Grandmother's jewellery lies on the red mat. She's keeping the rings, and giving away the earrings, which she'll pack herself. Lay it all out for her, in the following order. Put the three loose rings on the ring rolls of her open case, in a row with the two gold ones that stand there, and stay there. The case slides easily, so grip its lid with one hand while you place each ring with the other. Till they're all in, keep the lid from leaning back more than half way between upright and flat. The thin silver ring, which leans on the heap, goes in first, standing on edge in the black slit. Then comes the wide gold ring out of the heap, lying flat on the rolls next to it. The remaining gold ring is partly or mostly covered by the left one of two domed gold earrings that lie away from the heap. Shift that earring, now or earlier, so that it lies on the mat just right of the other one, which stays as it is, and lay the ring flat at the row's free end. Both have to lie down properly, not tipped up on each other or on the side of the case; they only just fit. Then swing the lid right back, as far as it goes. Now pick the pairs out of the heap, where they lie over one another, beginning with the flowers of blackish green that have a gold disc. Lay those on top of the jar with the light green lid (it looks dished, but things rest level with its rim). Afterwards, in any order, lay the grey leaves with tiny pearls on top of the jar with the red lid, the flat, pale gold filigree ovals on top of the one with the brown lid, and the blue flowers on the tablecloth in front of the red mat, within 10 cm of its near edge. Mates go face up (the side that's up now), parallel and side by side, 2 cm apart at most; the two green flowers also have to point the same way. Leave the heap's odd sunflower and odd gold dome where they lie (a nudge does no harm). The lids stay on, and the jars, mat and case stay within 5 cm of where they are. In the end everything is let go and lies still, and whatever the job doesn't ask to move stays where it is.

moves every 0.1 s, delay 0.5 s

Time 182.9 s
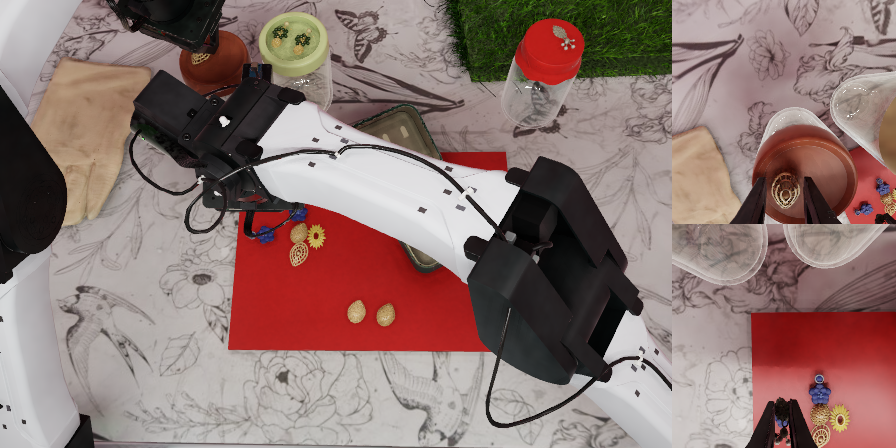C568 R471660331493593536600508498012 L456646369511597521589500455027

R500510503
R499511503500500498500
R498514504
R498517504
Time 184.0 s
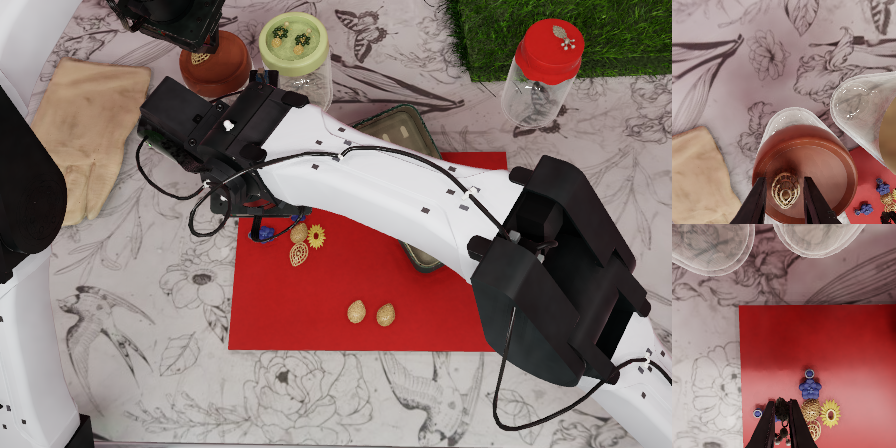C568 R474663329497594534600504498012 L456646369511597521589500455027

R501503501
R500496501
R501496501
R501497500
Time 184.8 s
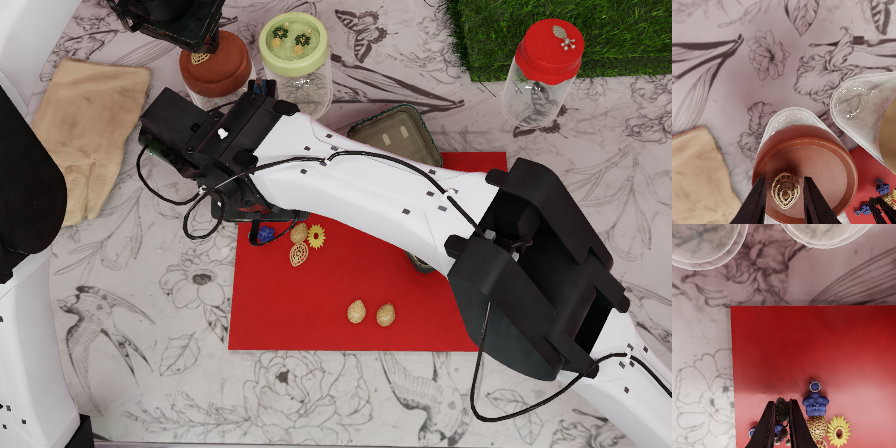C568 R473668330499594534600501498012 L456646369511597521589500455027

hold
hold
hold
hold
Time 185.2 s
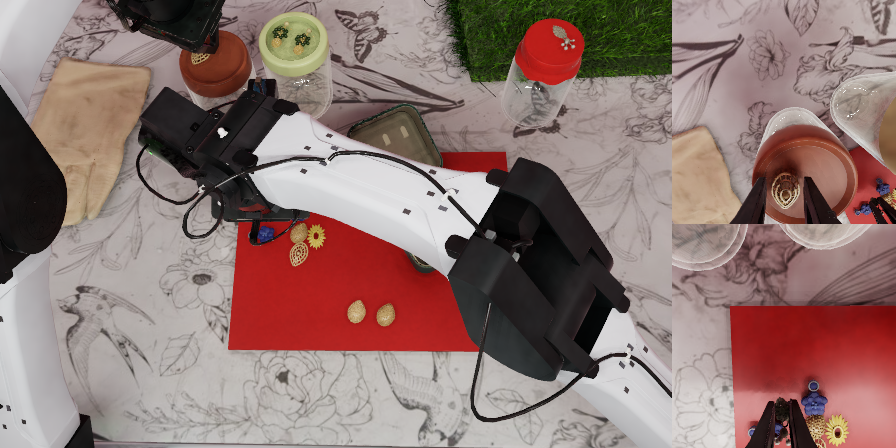C568 R474668330500594534600501498012 L456646369511597521589500455027

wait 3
R509481495501499504500
R519463491502497508500
R541465484501495506500 L500481499504500499500
R550468483500493505500 L500463499509500498500
R553476488500492504500 L500462489509499499500
R551484492500491503500 L501463480508498501500
R549483504499490502500 L509471464507495500500
R548476514498489501500 L519481456507492499500
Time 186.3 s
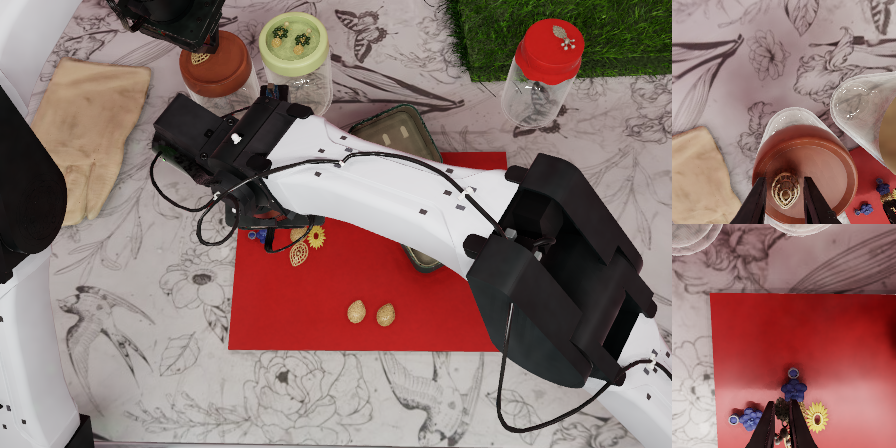C568 R480665326501595533600499500012 L456646369511597521589500455027

R542462531500489503500 L527494448506491497500
R540455539501488503500 L530498450508489496500
R540454539500487502500 L527510456509488496500
R539453538500485502500 L525519460509488496500
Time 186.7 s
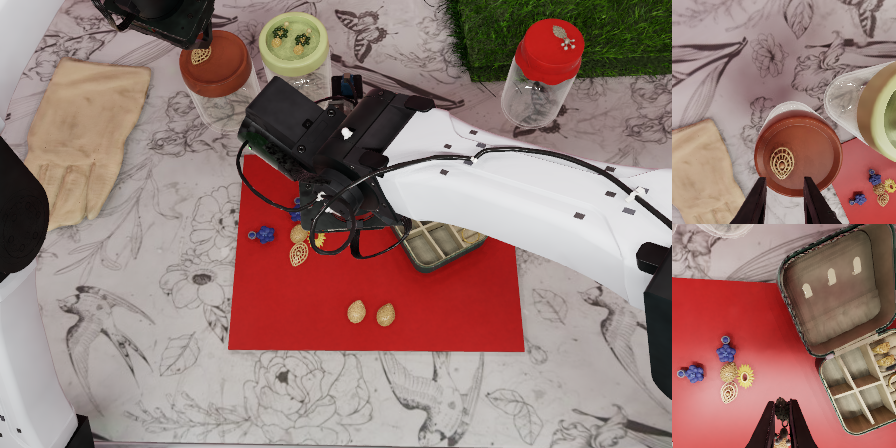C568 R500656322498594533600500505012 L455639365511596525590501456027

R541468535497485500500 L523528463508488496500
R541482534494484498500 L523531464509488496500
R538495533494484498500 L524530465510488496500
R536508533493484499500 L525528466510488495500
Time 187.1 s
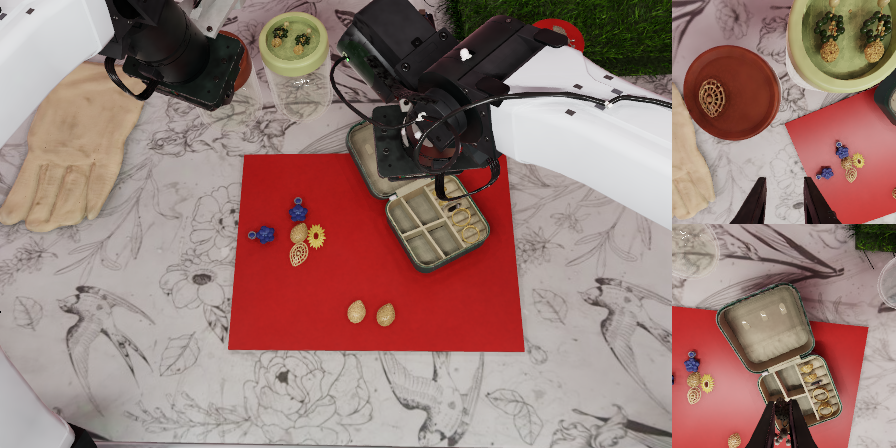C568 R519643336495594534599501510012 L465641343511596525592500460027

R532520528492484500500 L522525473510489495500
R527521527494485501500 L518524478510489495500
R515520524497487502500 L511523487508490496500
R505519521499489503500 L506523493506491498500
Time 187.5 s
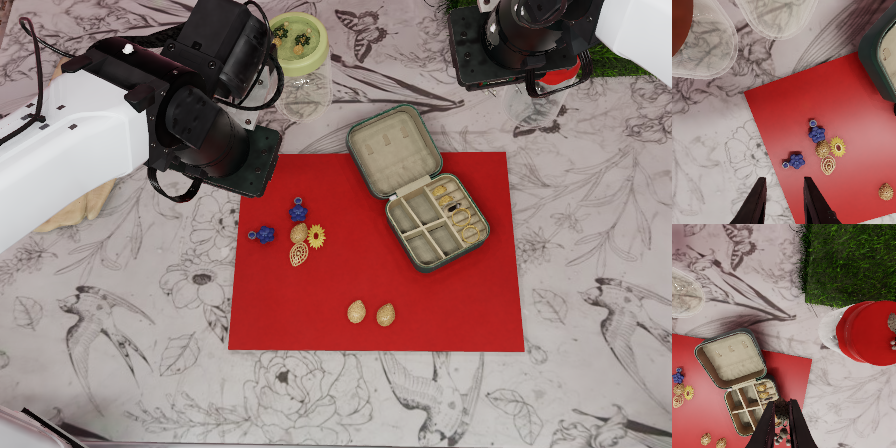C568 R533631349493593536599501517012 L471653327510596526594500465027

R497517514499491504500 L502513502506493498500
R491516511499493504500 L500508504505495499500
R492512509500496503500 L503500506504497498500
R494510508500498502500 L508494507503498496500
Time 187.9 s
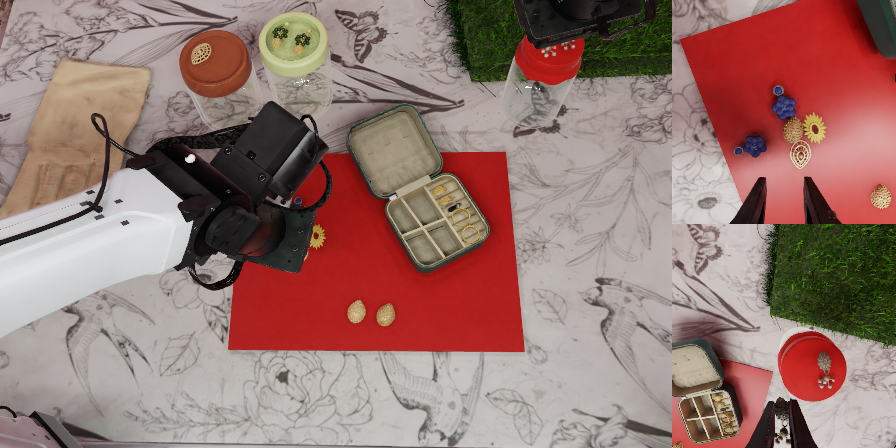C568 R548634359493595531597499526012 L478665314509595529595500470027

R495508508 L507495505503499497500
R495508507 L506495505502499498500
R494508507 L504497503
R493508506 L502498502
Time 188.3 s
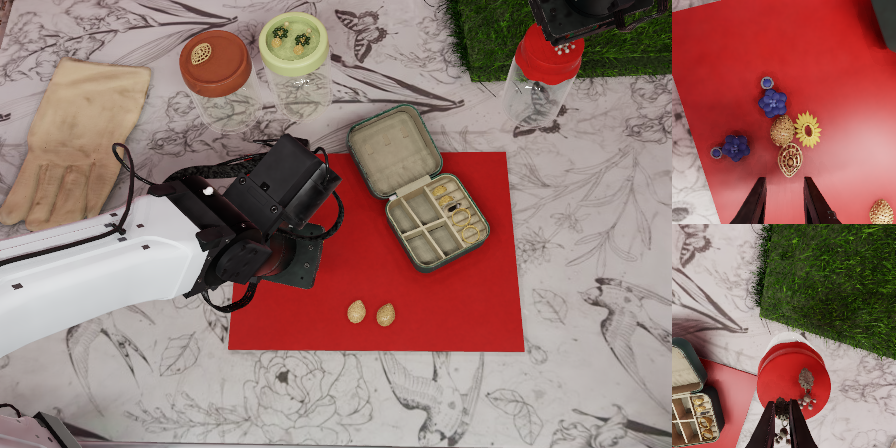C568 R551637362492595529595498531012 L480669313510594532597498474027

R493507506
R494507506
R495507506
R495504503
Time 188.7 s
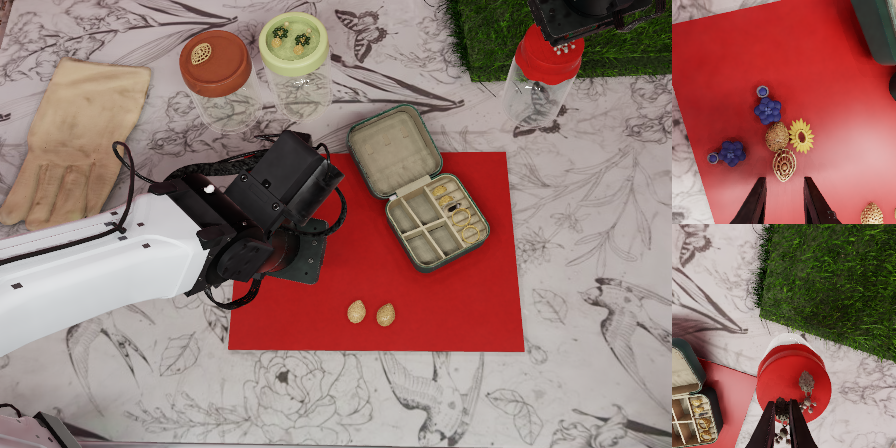C568 R551638362492595529595498532012 L481668314512593534597497475027

R496501502
R497498501
R499498500
hold
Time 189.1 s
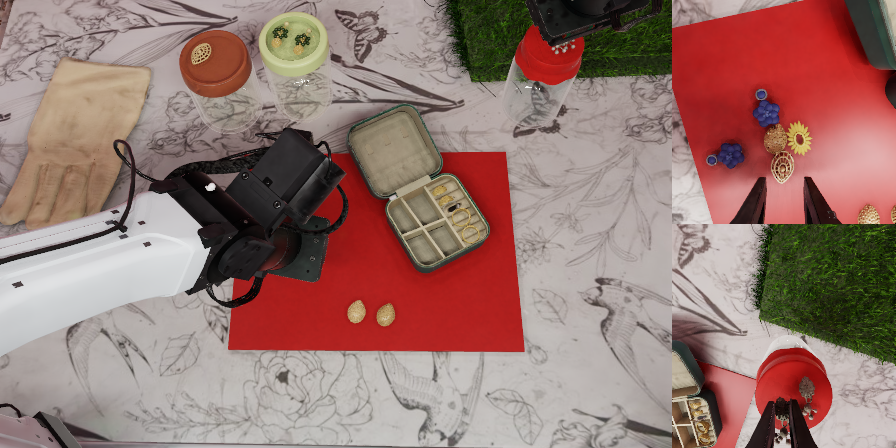C568 R551640363492595529595499532012 L482667314512593534597496475027

hold
hold
hold
R501502499 L498505500499500501500
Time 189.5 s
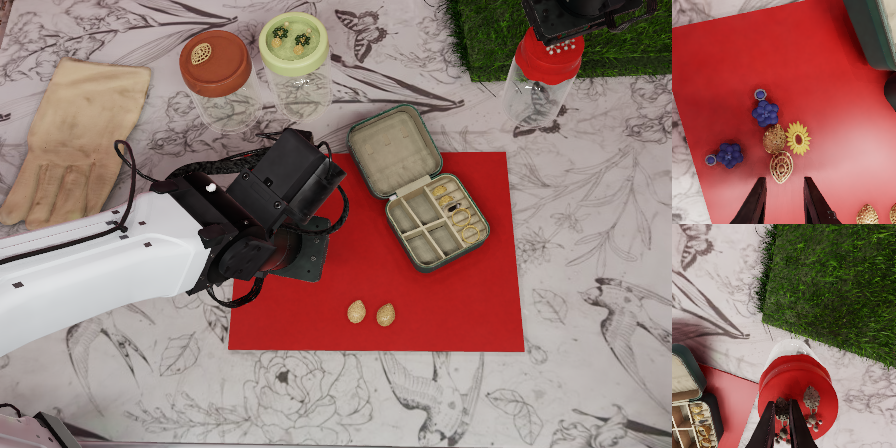C568 R550640364490595529594500533012 L482667314512593534597496476027

R500503499 L497510500498500502500
R500503499 L497511499498500503500
R500504499499500499500 L497513499497500504500
R501506499 L496513499497500504500
R501507499 L497513500497500503500
R502507499 L498510501497500503500
R502509499498500499500 L499510502497500503500
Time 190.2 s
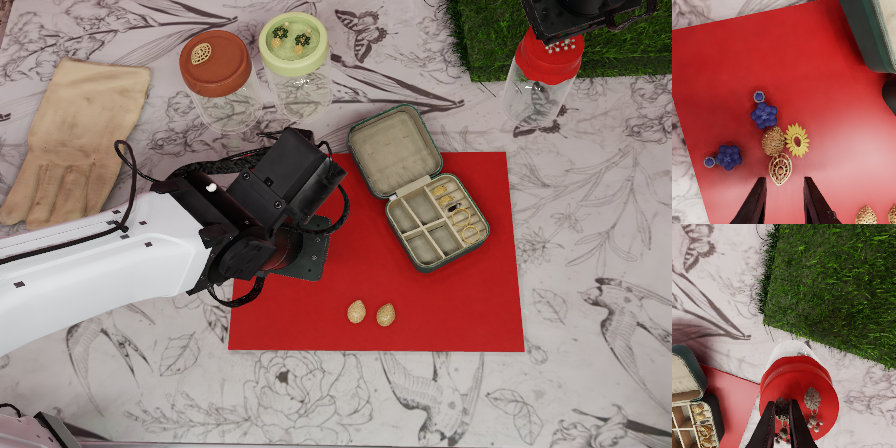C568 R550640364489595529594500533012 L482668315512593534597496476027

R502510498497500498500 L499509502498500503500
R501510498497500498500 L500506503
R501509498497500499500 L501502504
R502506498498501499514 L501500504
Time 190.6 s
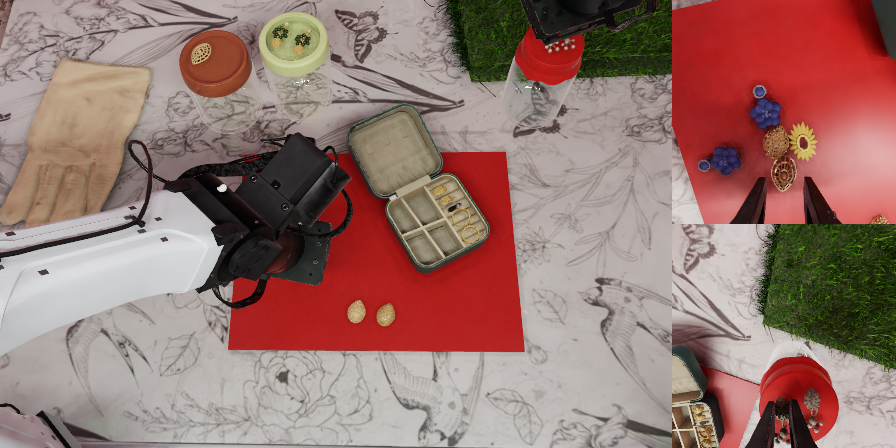C568 R550640364489595530594500533012 L481672314509594531597499476027

R502504498499501499506 L501500504
R501504498 L501500504
R502504498 L501500504
R502504498 L501500503
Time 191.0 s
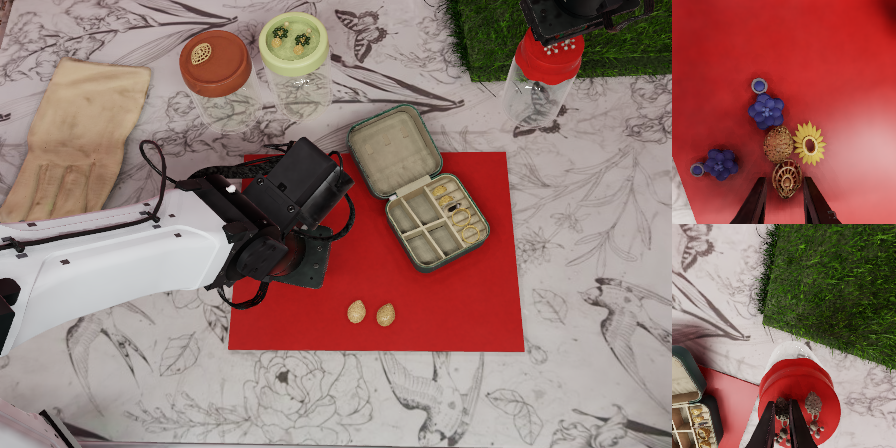C568 R549641364490595529594500533012 L481674314507595530597500476027

R502503498
R502503498
R502503498
R501502498
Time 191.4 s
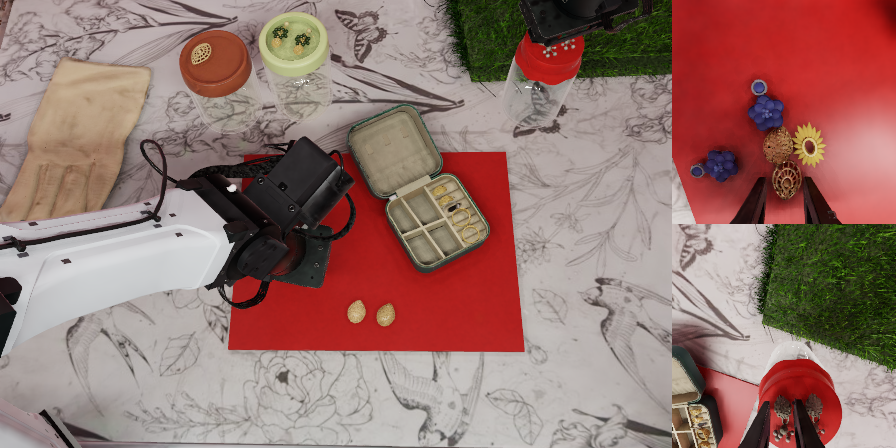C568 R549641364490595528594500533019 L481674314507595530597500476027

hold
hold
hold
L499501500
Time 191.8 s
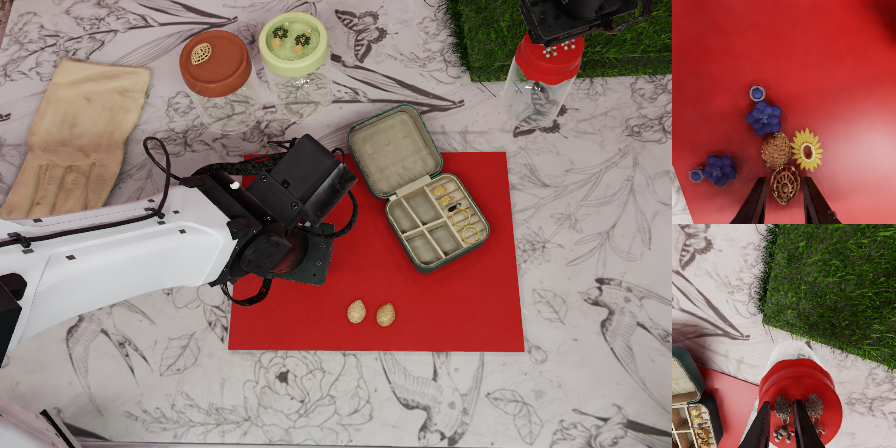C568 R550642364490595528594500533019 L481674315507595530597501476027

L499501499499500500495
L499501499499501500495
R501501498 L500501499499501500495
L500501499499501500495
L500501499499500499495
R501501498 L500501499499500499495
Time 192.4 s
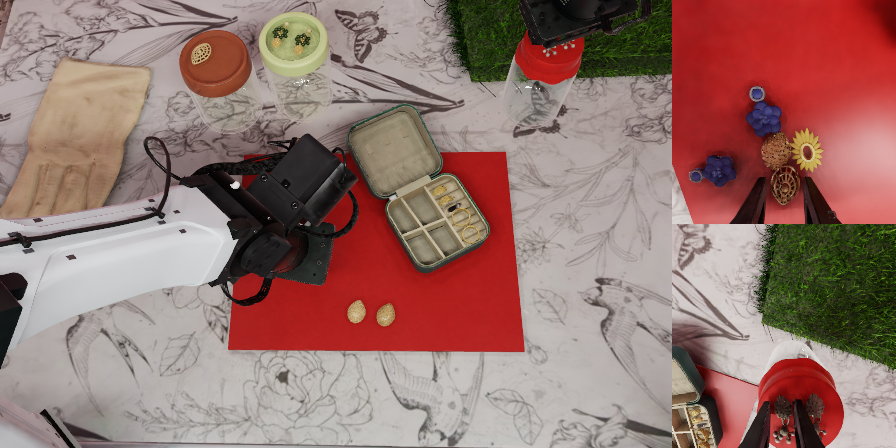C568 R550642364490595528594500533019 L481674315507595530597501476026

L500501499499500499495
L501501499499500499495
L502491500502500497508
L503482501504500495500
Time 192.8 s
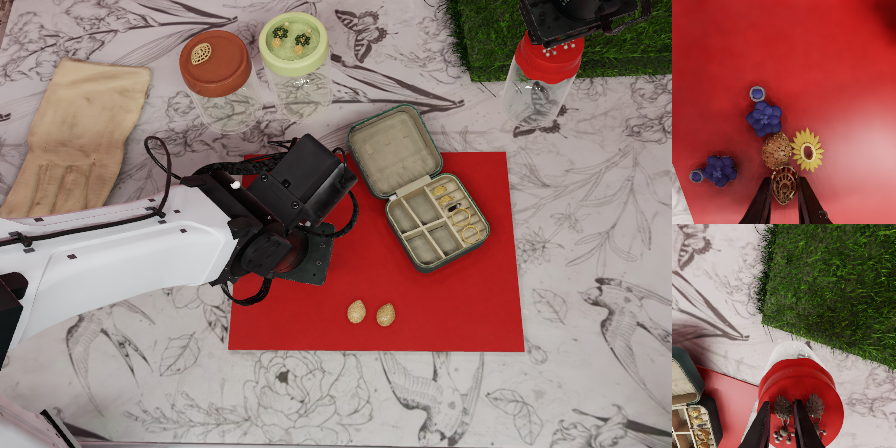C568 R550642364490595528594500533019 L481674315507595530597501476019

L499481497505500495500
L494481492505500495500
L492484492504500496500
L495485494504500497500
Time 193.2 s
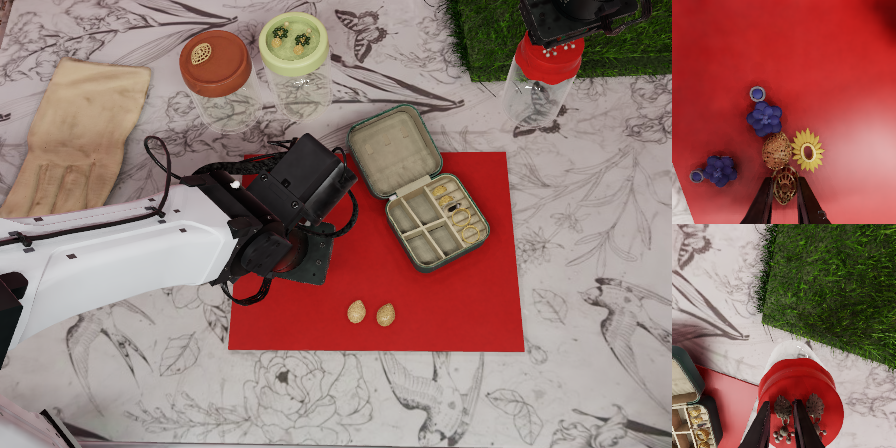C568 R550642364490595528594500533019 L481674315507595530597501476018

L502483502505500496500
L506482506505500496500
L504489505504500498500
L503493504503500499500
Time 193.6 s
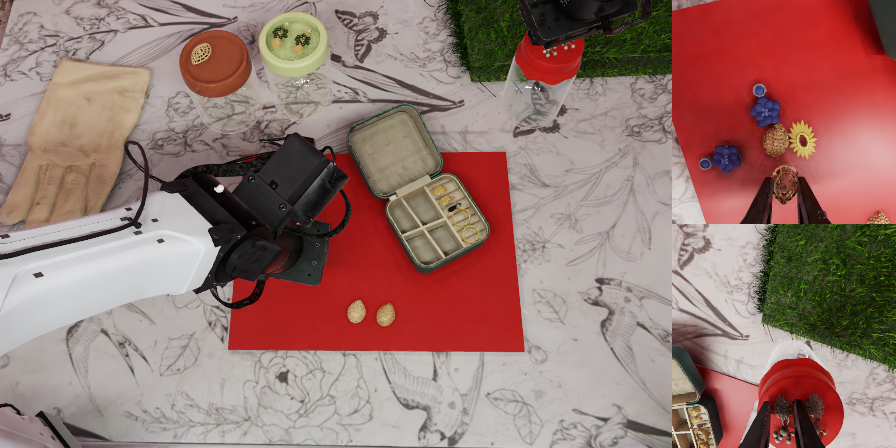C568 R550642364490595528594500533019 L481670313511594532597497475018

L502497503502500499500
L502498503
L502498503
L502498503
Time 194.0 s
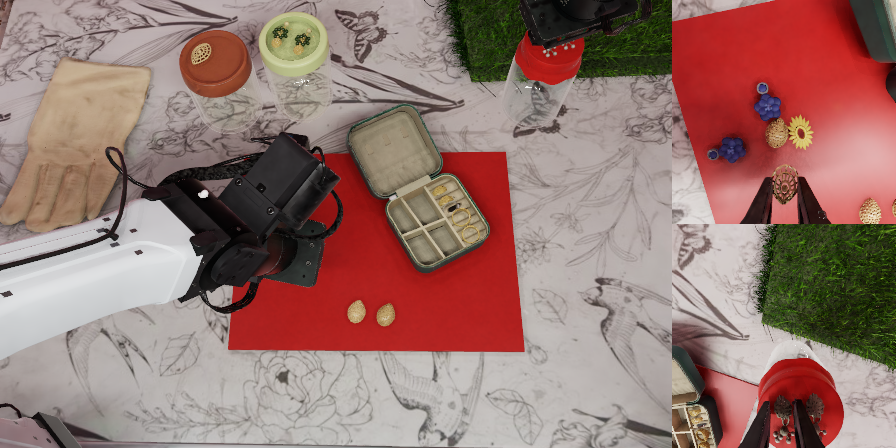C568 R550642364490595528594500533019 L481667313513593534597496475018

L502498503
L502498503
L502498502
L501498502
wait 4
L495482504500501501500
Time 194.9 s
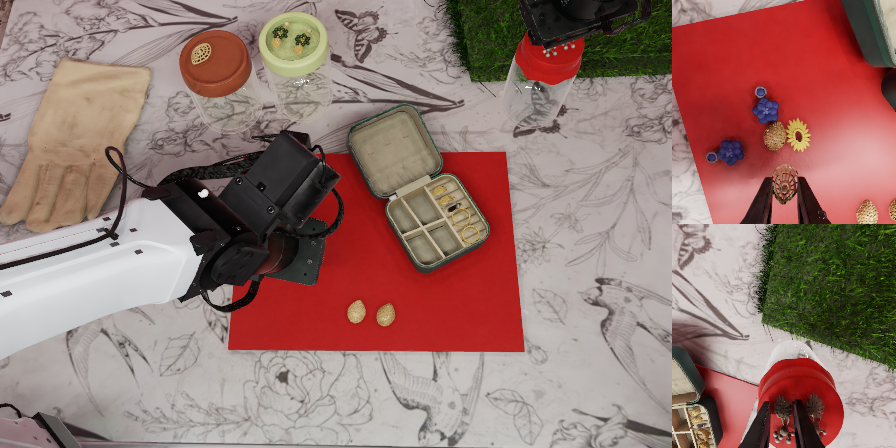C568 R550642364490595528594500533019 L481667314514593535597495475018

L490465509
R500483498503500501500 L487446517500503502500
R501466497507500502500 L486435521500504501500
R495460494509501502500 L484441519496506503500
R490455494511502503500 L482453513491507506500
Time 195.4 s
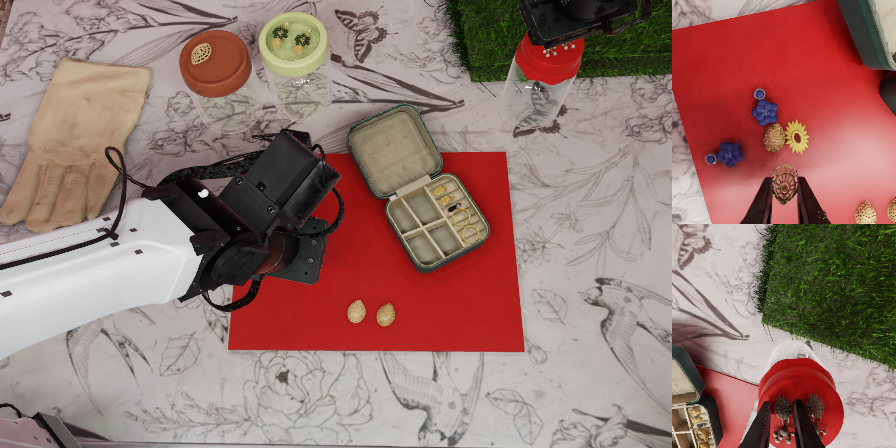C568 R550642364490595528594500533019 L481667314514593535597495474018

R474463487509505503508 L480459512489508507500
R460475479505508503508 L481464512489508507500
R449485473503511504505 L479481517489508506500
R445489473503513504500 L478495521490508505500
